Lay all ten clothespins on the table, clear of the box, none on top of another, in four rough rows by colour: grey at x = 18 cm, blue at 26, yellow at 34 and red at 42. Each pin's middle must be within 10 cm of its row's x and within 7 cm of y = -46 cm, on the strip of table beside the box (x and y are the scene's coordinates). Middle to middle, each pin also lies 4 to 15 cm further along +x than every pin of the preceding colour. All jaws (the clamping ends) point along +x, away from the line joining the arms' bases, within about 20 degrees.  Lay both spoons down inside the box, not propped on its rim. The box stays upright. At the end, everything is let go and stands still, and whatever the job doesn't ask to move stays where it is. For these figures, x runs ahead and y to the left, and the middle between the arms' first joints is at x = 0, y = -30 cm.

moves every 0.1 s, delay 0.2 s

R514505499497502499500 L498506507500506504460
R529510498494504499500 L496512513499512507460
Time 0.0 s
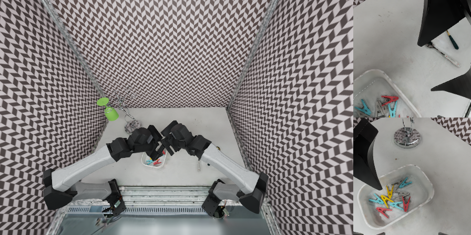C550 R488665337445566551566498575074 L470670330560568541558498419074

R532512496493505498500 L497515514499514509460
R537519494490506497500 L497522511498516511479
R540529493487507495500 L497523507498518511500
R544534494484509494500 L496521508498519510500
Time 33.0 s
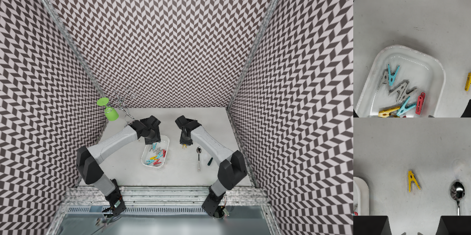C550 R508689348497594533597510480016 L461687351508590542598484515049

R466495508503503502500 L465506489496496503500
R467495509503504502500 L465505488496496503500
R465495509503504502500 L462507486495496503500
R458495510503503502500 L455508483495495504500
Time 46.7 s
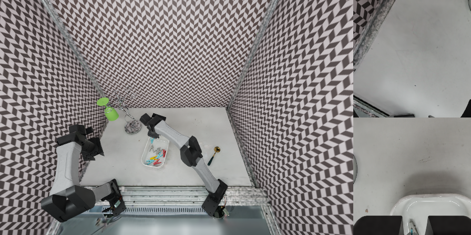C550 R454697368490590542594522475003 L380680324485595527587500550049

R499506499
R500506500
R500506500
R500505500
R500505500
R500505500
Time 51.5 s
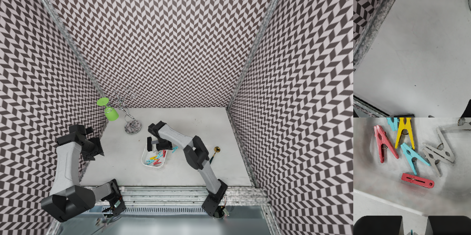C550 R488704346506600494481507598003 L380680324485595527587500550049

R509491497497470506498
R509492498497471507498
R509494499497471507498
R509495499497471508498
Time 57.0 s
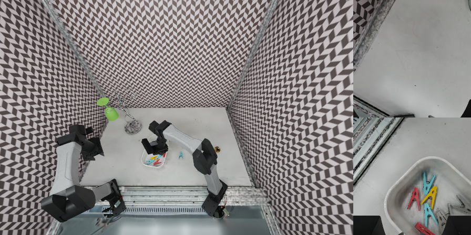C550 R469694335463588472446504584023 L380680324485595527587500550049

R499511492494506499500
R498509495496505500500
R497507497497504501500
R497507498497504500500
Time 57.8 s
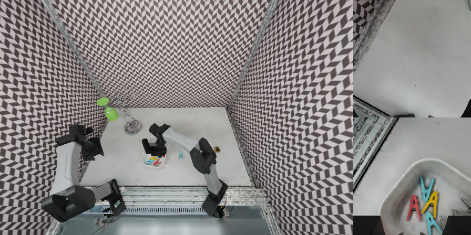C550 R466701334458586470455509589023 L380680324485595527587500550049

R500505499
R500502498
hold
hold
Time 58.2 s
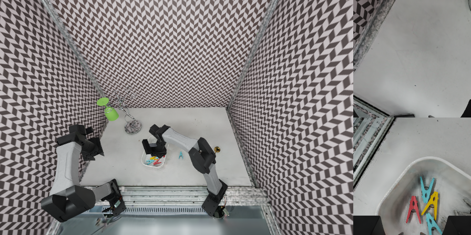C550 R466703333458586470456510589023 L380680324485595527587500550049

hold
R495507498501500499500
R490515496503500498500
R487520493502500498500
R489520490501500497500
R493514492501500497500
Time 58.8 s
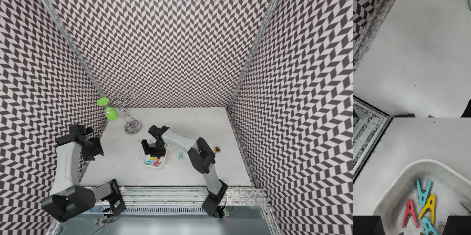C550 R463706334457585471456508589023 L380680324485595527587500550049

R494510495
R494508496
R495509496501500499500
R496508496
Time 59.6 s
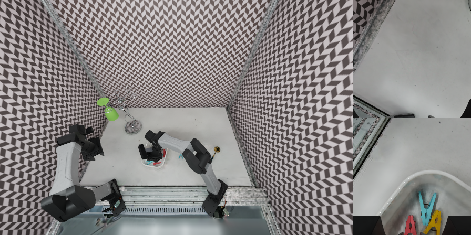C550 R458713330457585470456509589023 L380680324485595527587500550049

R498504495
R499502496
R498501497
R498500497
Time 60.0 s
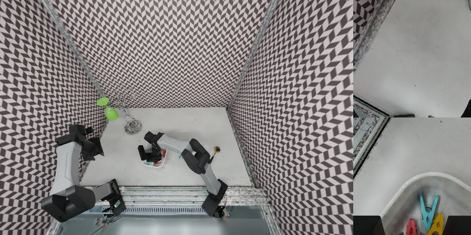C550 R458714329457585470456510589023 L380680324485595527587500550049

R498500497
R498500498
hold
hold
hold
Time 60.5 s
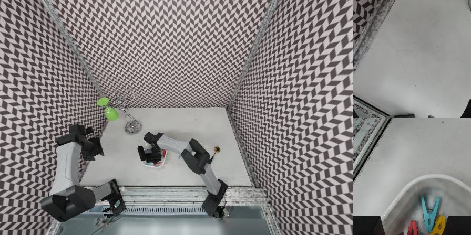C550 R457715329458585470456510589023 L380680324485595527587500550049

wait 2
R500502501
R500505501500500499500
R500508500
R501510500499500498500
R500509500
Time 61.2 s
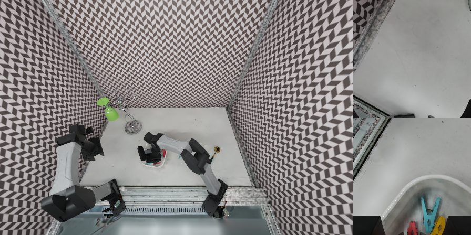C550 R457715329458586469456510589023 L380680324485595527587500550049

R501507500
R500506500499500499500
R501504500
R501504500
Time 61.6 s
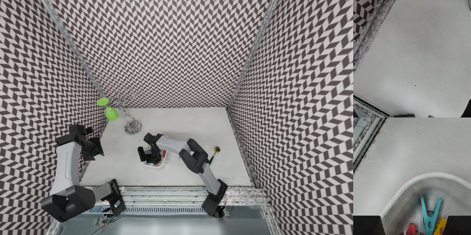C550 R457718329459586469456511589023 L380680324485595527587500550049

R501500500
R500498500
R500498500
R500498500
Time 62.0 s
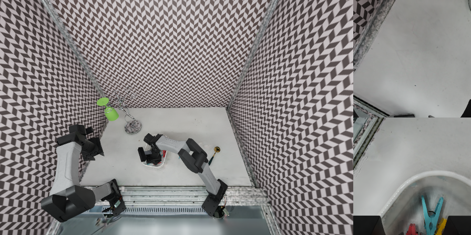C550 R457720328460586468456513589023 L380680324485595527587500550049

R500498500
R500497500
R500498500
R500498500
R500498501
R500498500
R500498501
R500498501
R500498501
R499498501
R499498501
R499498501
R499498501
R499498501
R499498501
R499498501
R499498501
R499498501
R499498501
R499498501501500501478
R499498501501500501478
R500498501501500500486
R500498501501500500486
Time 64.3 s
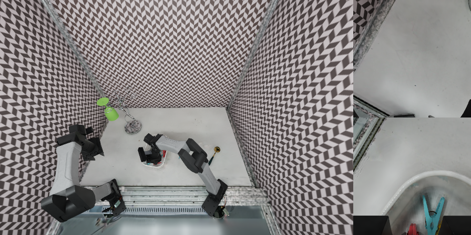C550 R458719328460586467456513589015 L380680324485595527587500550049

R499499501501500500486
R499483502503500503490
R498468502505500506490
R499455502506500508490
R500449501507500509490
R502456500506500508490
R503465499505500506490
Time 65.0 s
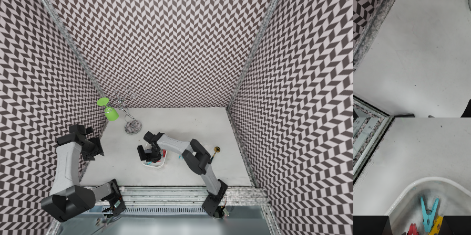C550 R457711329455585471455507589015 L380680324485595527587500550049

R504478498503500503490
R504486498
R503493499
R501496500
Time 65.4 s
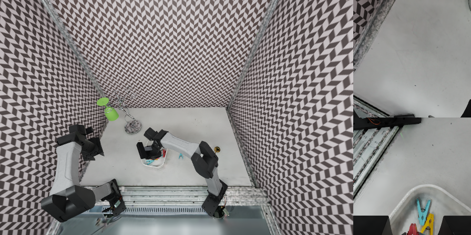C550 R457699328449582475455499589015 L380680324485595527587500550049

R500496501
R500496501
R500496501
R500496501
R500497501
hold
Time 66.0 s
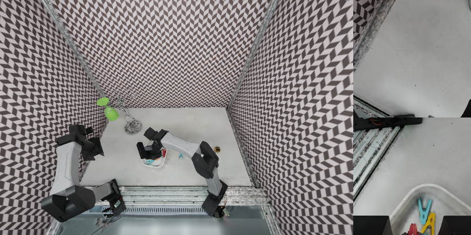C550 R457699328449583475455500589015 L380680324485595527587500550049

hold
hold
hold
hold
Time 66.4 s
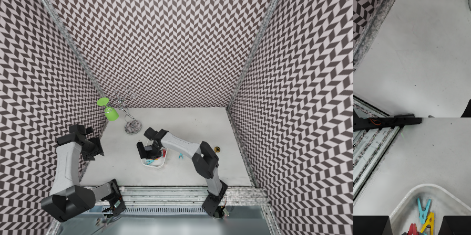C550 R457698328450583476455499589015 L380680324485595527587500550049

hold
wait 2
R508496512499506498490
R515492524498511495490
R515492528499513495490
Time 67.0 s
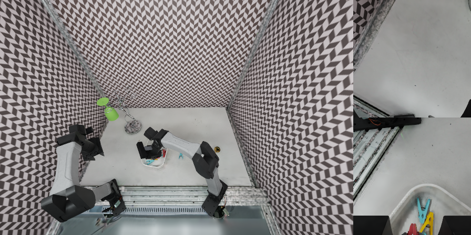C550 R458698328450583476455499590015 L380680324485595527587500550049

R520493535499518493490
R528497532496521489490
R531500532495524488490
R530505534496526488490
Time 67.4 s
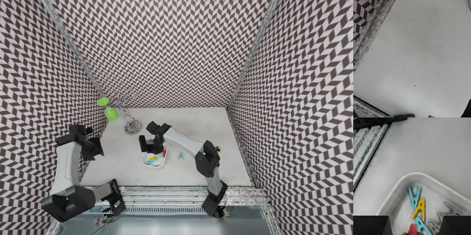C550 R463691335451585482466501594015 L380680324485595527587500550049

R530513532495527487490
R530517530494528487490
R528521530495529488490
R528523530495529489490
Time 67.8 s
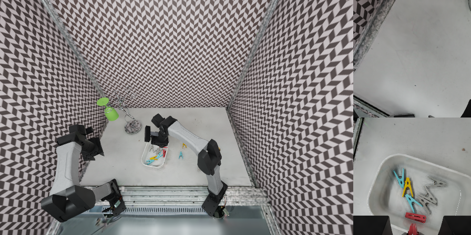C550 R472686345455589492489503599015 L380680324485595527587500550049

R527525529496529490490
R527526529496530491490
R529533524495530490490
R533541519493530488490
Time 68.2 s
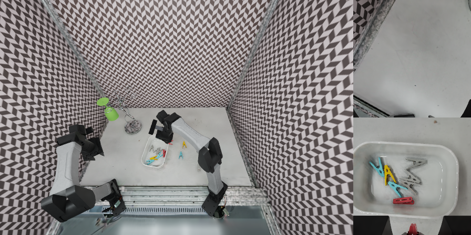C550 R480687353461592503517504599015 L380680324485595527587500550049

R534544517492530489490
R533543517493530490490
R532534519496530493490
R532526518498530495490
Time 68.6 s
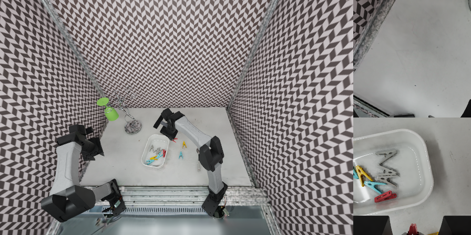C550 R487690360467594513543502590015 L380680324485595527587500550049

R532526517498531496490
R532525517499531496490
R532524517499531498490
R533524517500530498490
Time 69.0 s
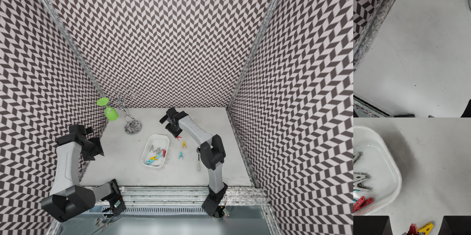C550 R495694368475594524566499575015 L380680324485595527587500550049

R534524517500530499490
R534524517501530500490
R535524518502529501490
R536524517502529502490
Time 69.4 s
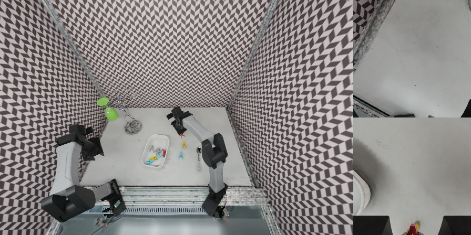C550 R503698375483593534584496553015 L380680324485595527587500550049

R535531515501528502490
R533538513499526501490
R527536506497520500490
R525539505497518501490
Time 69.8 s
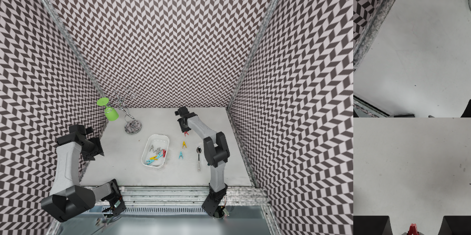C550 R512702384490590543596497529015 L380680324485595527587500550049

R523543505498517501490
R521543500496515501490
R519544496494513500490
R516544494494511500490
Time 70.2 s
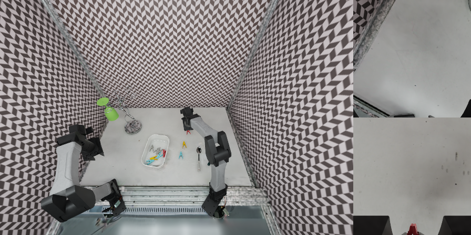C550 R517705389495586550599499513015 L380680324485595527587500550049

R514545494494510500490
R514544491493509499490
R512543490493507499490
R510542489493505499490
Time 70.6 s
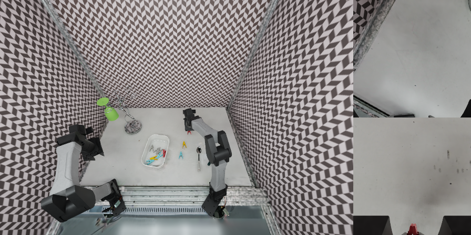C550 R519709391497585553600501504015 L380680324485595527587500550049

R509542489493504499490
R509540488492504499490
R507537487493503499490
R504534488494502499490
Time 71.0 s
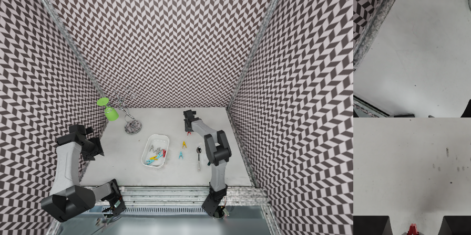C550 R519712391498584554600502502015 L380680324485595527587500550049

R505533487493502499490
R506531488493502498490
R507530489493502498490
R507530489493502498490
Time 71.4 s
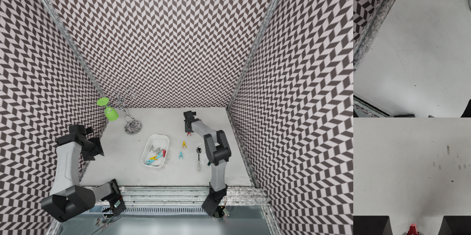C550 R519713391498584554600502501015 L380680324485595527587500550049

R506530488493502499490
R506530489493502499490
R505526489494502499490
R503517493496501499490
R501506498
hold
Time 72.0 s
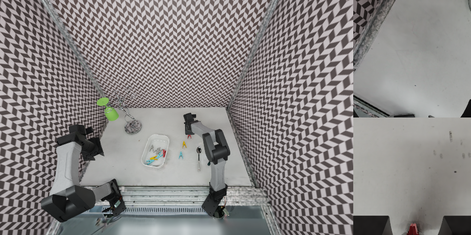C550 R520720388499587550600501500015 L380680324485595527587500550049

hold
R501501500500500500514
R501501500500500500514
R501501499499500500513
hold
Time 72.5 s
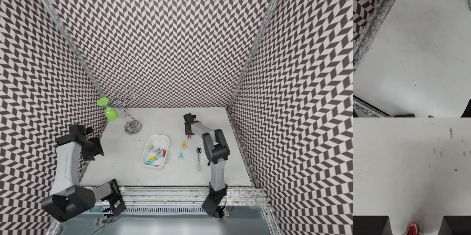C550 R520720388499587550600501500023 L380680324485595527587500550049

hold
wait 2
R499479504504500502500
R497460509509500503500
R497456510510500503500
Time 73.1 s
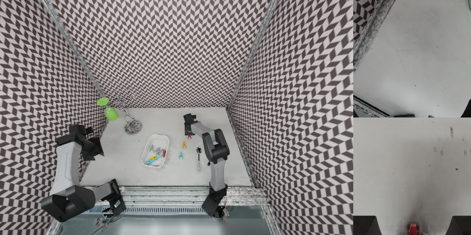C550 R520721388500587549600501500027 L380680324485595527587500550049

R497453510511500504500
R488452501505493501500
R480453491499486498500
R468449489500479497500
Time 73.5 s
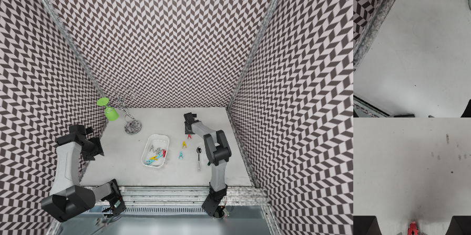C550 R520716387499586551600501500027 L380680324485595527587500550049

R454444491503473498500
R450444488504470499513
R451445487505469500513
R457454486503470500505
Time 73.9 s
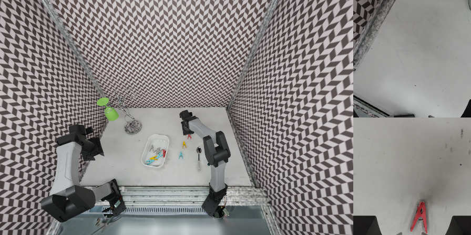C550 R514709380498591541599495516031 L380680324485595527587500550049

R461462485502470499500
R462469485501470499500
R463476484499470498500
R464478484499470499500
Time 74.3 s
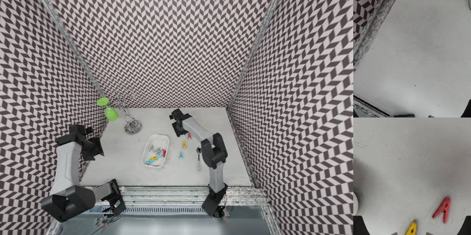C550 R503701373491593535590493543040 L380680324485595527587500550049

R464481485498470499500
R465482483498469500500
R464480484499469501500
R464480483500469502500
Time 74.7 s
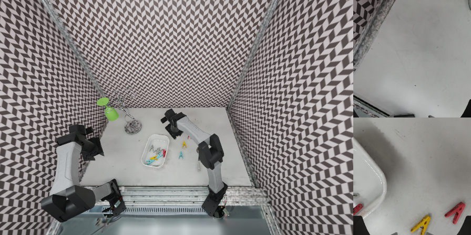C550 R495696366486596526575493566040 L380680324485595527587500550049

R463479483500469503500
R463482481500469504500
R463484480500469504500
R463487478499469505500
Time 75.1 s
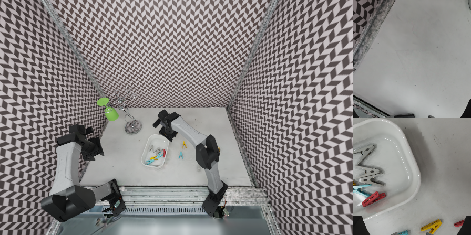C550 R487692360481597517554495584040 L380680324485595527587500550049

R462489478499469505500
R461493477500469506500
R460496476500468507500
R459500476501469508500
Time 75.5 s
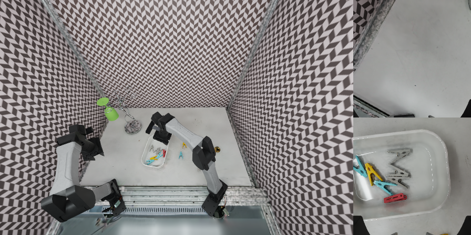C550 R478691353476597508529499596040 L380680324485595527587500550049

R458504477502469509500
R463510478501473508500
R473517476498476504500
R483520477497481501500
